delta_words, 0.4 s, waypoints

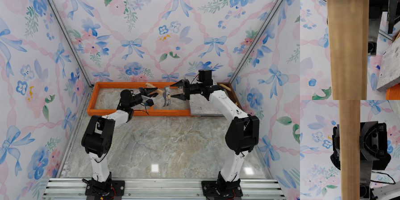R 123 595 533, -99 13 0, 11 85 -51, 56. L 36 625 557, 91 -14 39, 30 87 -39, 26. Camera 889, 0 79 62, 100 0 0

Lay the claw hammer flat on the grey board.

R left 2 down 4 away 1 tipright 1 close 1 L left 1 down 3 away 2 tipnear 1 ccw 1 close 26
